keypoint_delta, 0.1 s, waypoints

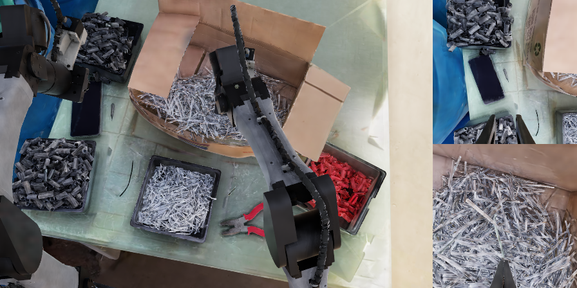R 60 812 443, 13 88 46, 98 -5 -19, 1. L -276 693 422, 13 89 43, 96 0 -27, 24. Camera 896, 0 92 39, 100 0 0

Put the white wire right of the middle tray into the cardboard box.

R493499507495495509487497512 L502500500502500500493499501
